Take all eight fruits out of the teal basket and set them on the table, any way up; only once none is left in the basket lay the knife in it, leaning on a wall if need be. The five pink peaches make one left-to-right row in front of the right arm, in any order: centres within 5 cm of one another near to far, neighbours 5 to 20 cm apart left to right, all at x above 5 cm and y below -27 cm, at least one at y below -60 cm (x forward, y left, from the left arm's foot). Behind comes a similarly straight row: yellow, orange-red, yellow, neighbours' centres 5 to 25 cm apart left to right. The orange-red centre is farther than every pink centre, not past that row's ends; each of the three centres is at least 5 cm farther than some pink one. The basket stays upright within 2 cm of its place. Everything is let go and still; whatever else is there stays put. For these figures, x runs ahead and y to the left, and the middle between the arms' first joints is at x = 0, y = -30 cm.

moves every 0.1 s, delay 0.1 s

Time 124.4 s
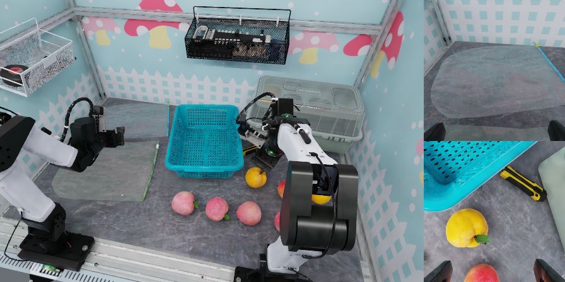C544 R542648398495587549564465569072 L406655439504531595600501496094

R503498509494531510488
R503499510494531510488
R503499511494531510492
R503500511494531510500
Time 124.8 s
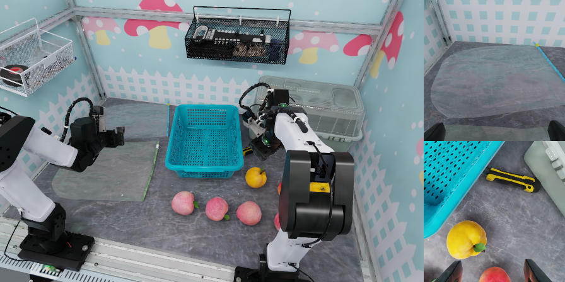C544 R542645403498588547583475550057 L406655439504531595600501496094

R503501511494531510500
R503501512494531510500
R502502511494530509500
R502503511494530509500
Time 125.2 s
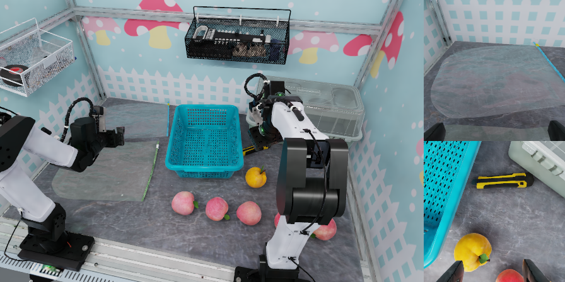C544 R542644408500590544595486527057 L406655439504531595600501496094

R502504511494530509500
R503505511494530509500
R503506512494531509500
R502507511494531509500
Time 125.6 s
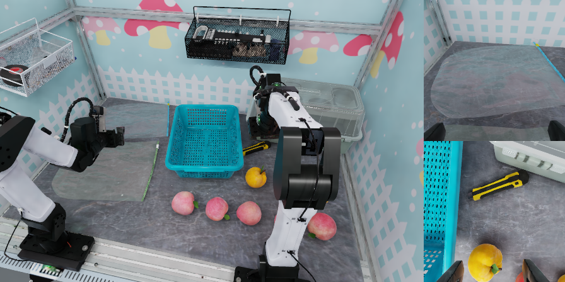C544 R541643414501591541600498501057 L406655439504531595600501496094

R501508511494530509500
R502510511494530509500
R502511510494530509500
R502514510494530508500
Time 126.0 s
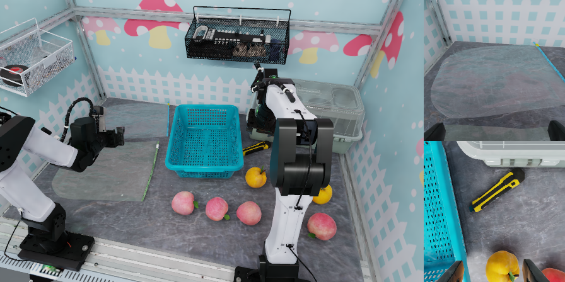C544 R541644419501593537596509475057 L406655439504531595600501496094

R502515509494530508500
R502517509494530508500
R501518509494530508500
R501519508494530509500
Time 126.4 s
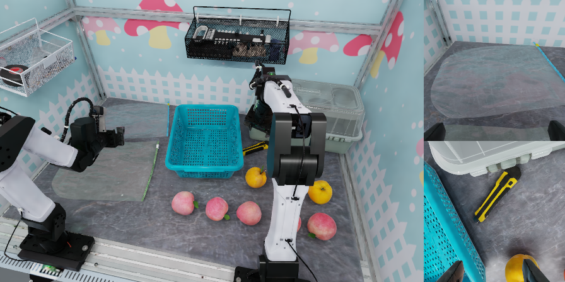C544 R541647423501594533585516450057 L406655439504531595600501496094

R501520507494530509500
R500521506494530509500
R501522506494530509500
R501524505494529509500
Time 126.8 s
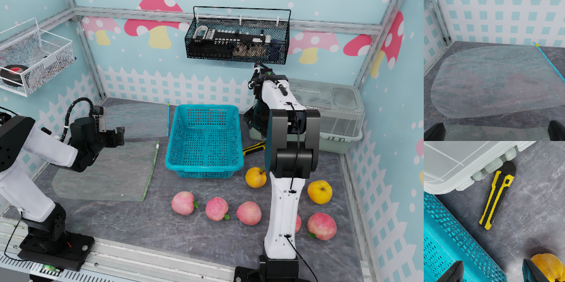C544 R540652427500596529567522429057 L406655439504531595600501496094

R501524505495529509500
R502524503495528509500
R502522504495526508500
R502519505496523506500
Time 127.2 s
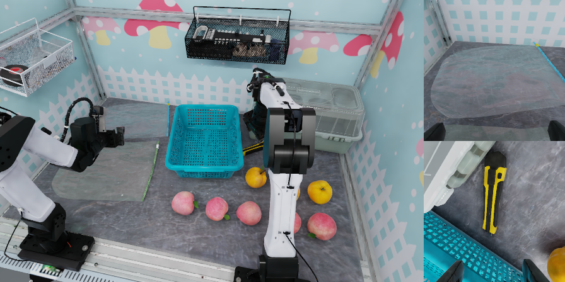C544 R539657428497597525545524414057 L406655439504531595600501496094

R503517505497519505500
R504516503497517504500
R505516503498516503500
R506517503497515503500
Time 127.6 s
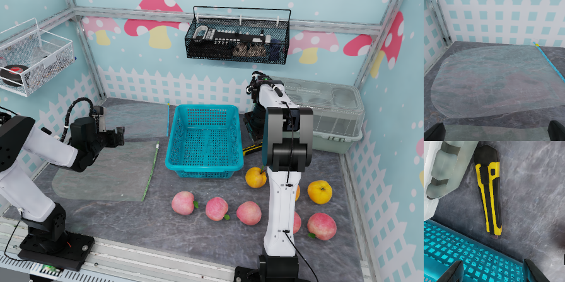C544 R538660429495597524530525408057 L406655439504531595600501496094

R506517502497514502500
R507516500497510501500
R508513499497507499500
R508511498497505499500
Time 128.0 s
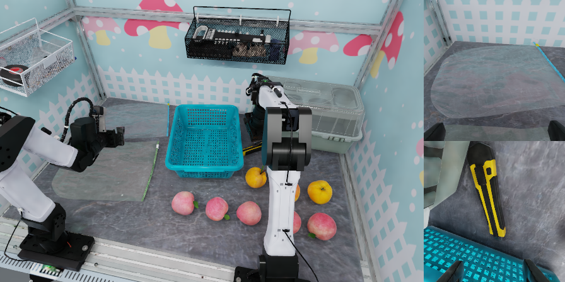C544 R537661431494597525521526406057 L406655439504531595600501496094

R508511497497504498500
R508511497497504498500
R508511497497504498500
R507511497497503498500
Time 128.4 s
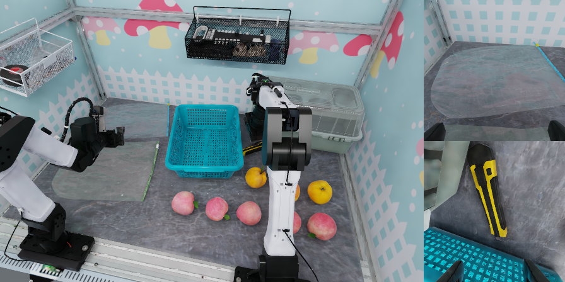C544 R538662431494597525519525405057 L406655439504531595600501496094

R506509497497502498500
R504506497498501498500
R502503498
R501501498
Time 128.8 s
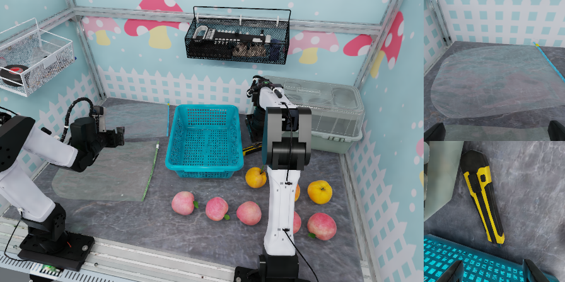C544 R539664430496597523518523404057 L406655439504531595600501496094

hold
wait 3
R497514503499500504500
R495525506498500507500
R493532508498500509500
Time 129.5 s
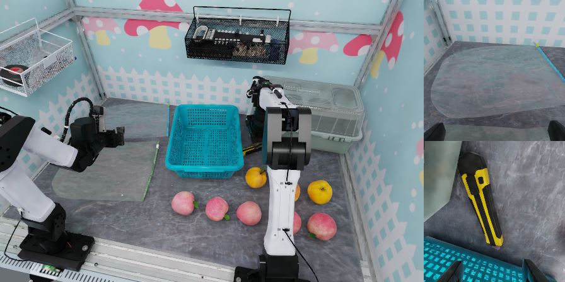C544 R539666431495597522517522404057 L406655439504531595600501496094

R493532509499500509500
R492524509500500507500
R492516510502500506500
R493512509503500505500
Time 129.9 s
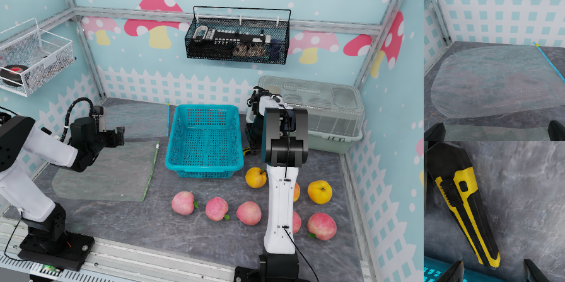C544 R538676432490598518516520403057 L406655439504531595600501496094

R494510508502500504500
R494510507502500503500
R495510506501500503500
R494509506501500503500
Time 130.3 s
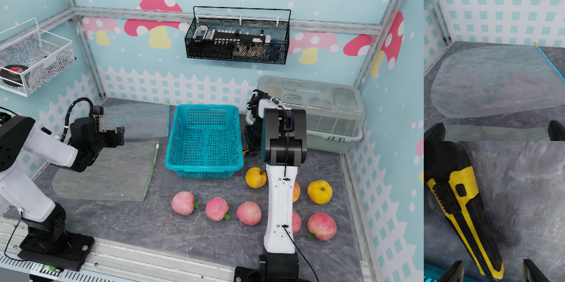C544 R538680433489597519515521403057 L406655439504531595600501496094

R494509505501499503500
R494506504
R494504504
R495502503
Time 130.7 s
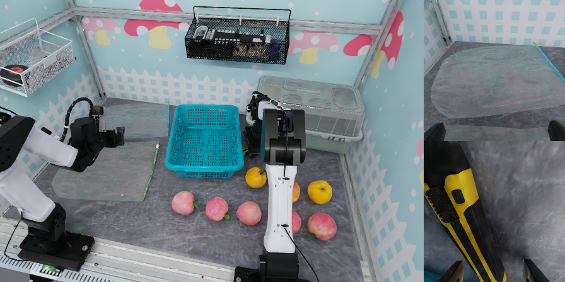C544 R538682434488597520515521403057 L406655439504531595600501496094

R495502502
R495502502
R495502502501499502494
R495502501500500502494
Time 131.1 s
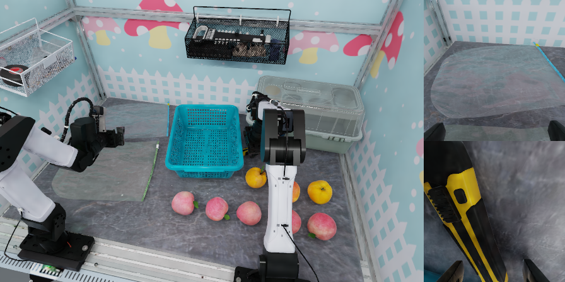C544 R537682434487597520515522404054 L406655439504531595600501496094

R496501500500500501488
R497501500500500501488
R499500500500500500488
R500500499500500500488
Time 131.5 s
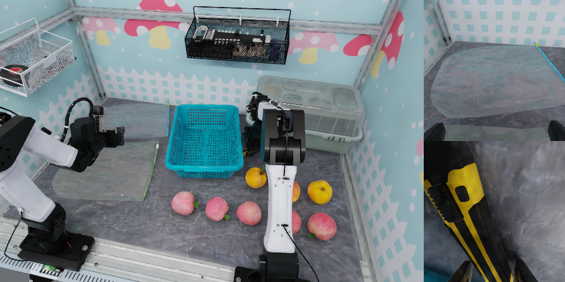C544 R537682435486597521515523404038 L406655439504531595600501496094

R500500498499500500488
R500500498499500500488
R500500498499500500488
R500500498499500500494
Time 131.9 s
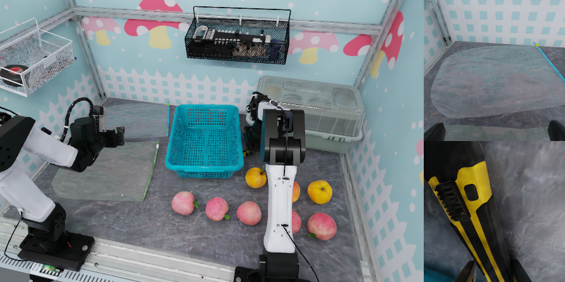C544 R537682435486597521515523404034 L406655439504531595600501496094

R500500498499500500494
R509489493499500500494
R517478488500500500504
R528461480
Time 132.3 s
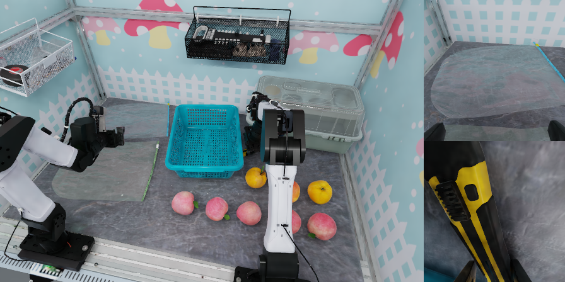C544 R537682434486597521514523404034 L406655439504531595600501496094

R539443474
R532421482
R518431493505498499500
R505424501506496499500
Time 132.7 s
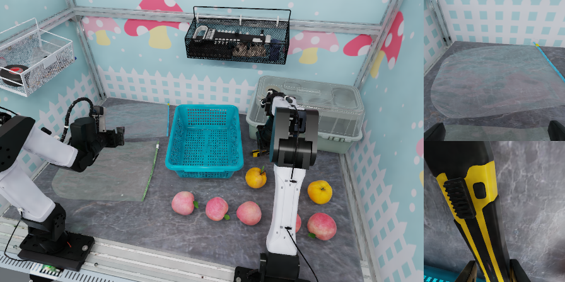C544 R549668427486598517510519402033 L406655439504531595600501496094

R492422500505495499500
R485414498504496499500
R472428496505491499500
R461450491504486499500
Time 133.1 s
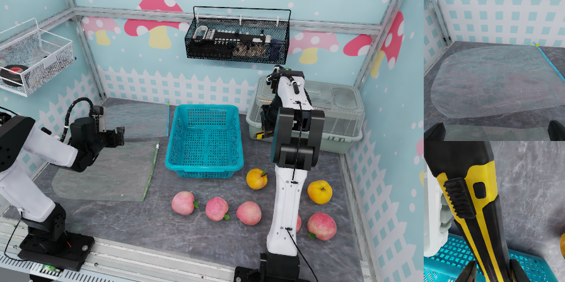C544 R546646430487596524513525404033 L406655439504531595600501496094

R462474487501485499500
R460479489502482499500
R460477494506479500500
R467477498508481500500
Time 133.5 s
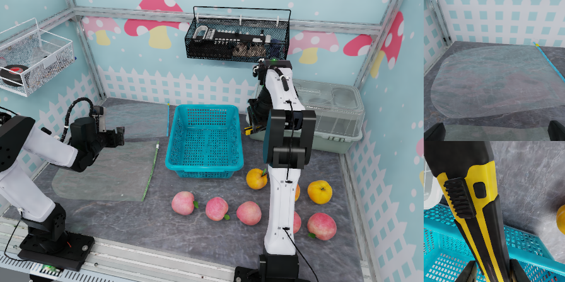C544 R534646426484597516528520406033 L406655439504531595600501496094

R463476500510479500500
R460476500511477500500
R467476501511480500500
R464477501512479501500
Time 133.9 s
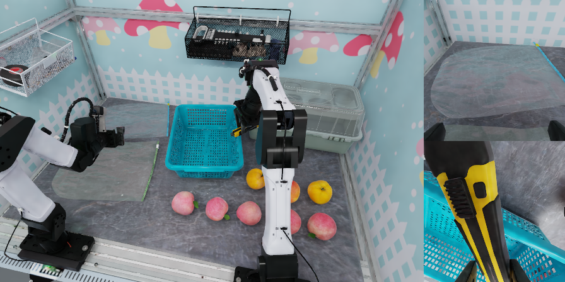C544 R521646425480597514547522415033 L406655439504531595600501496094

R462477501513477501500
R470477502512481501500
R464478502512479502500
R461480503512477502500
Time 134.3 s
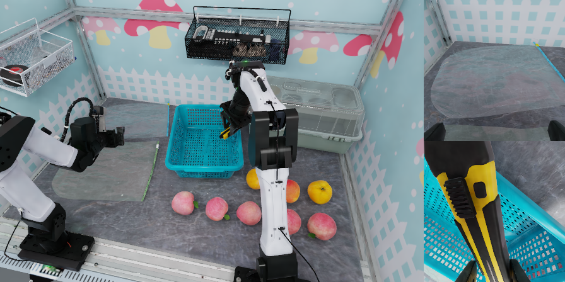C544 R512646423478597512560523424033 L406655439504531595600501496094

R468480505511480502500
R467491506510478502500
R468504506507476501500
R476509505505481500500
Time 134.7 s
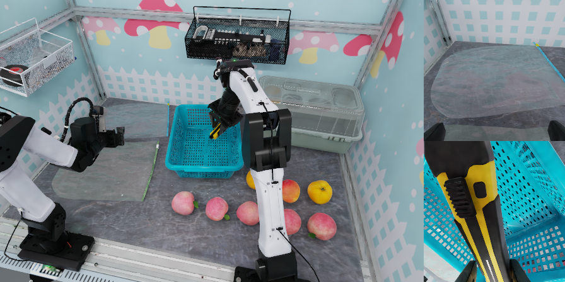C544 R503645422475596512573527438033 L406655439504531595600501496094

R479520506503479500500
R484523507502477500500
R489517508503480500500
R491523508502479500500
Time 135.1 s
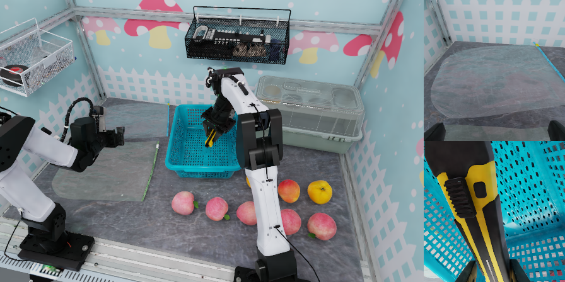C544 R499656422475597502584523451033 L406655439504531595600501496094

R492525505501478501500
R492519505502479501500
R493522505503484502500
R493520506504489503500
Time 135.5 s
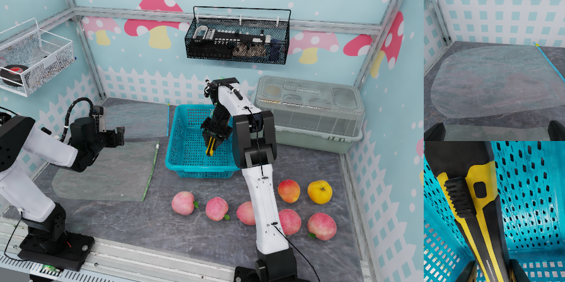C544 R499667422477597494591519464033 L406655439504531595600501496094

R493519506505492503500
R493516508506493503500
R492513510506494503500
R492510510506495503500
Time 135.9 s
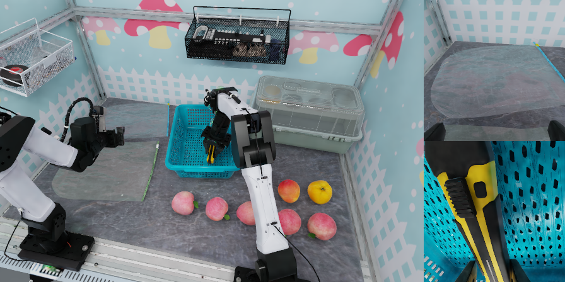C544 R499675421478597492593519468033 L406655439504531595600501496094

R492508509506496503500
R493508507504497503500
R493506506504497503500
R493504507504497503500
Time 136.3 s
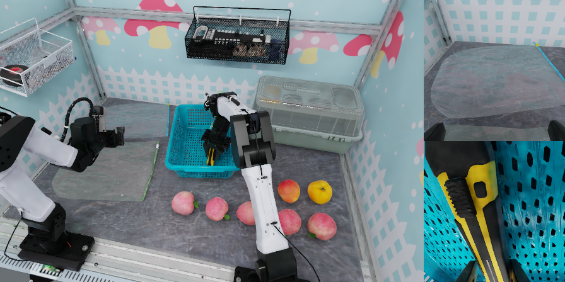C544 R499678421477597493593520468032 L406655439504531595600501496094

R493505506504497503500
R493504506504497502500
R494503505503497502525
R494501505503497502525
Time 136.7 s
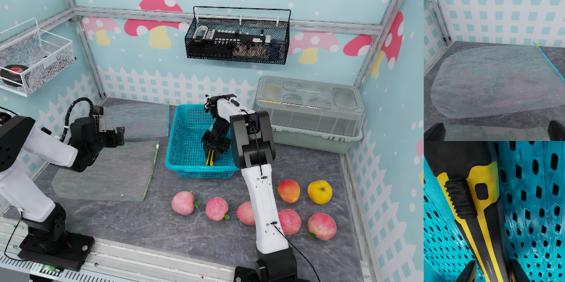C544 R499680422477597495593521469041 L406655439504531595600501496094

R495500504503497502516
R495500503502497502500
R495500503502497502500
R495499503502497502500
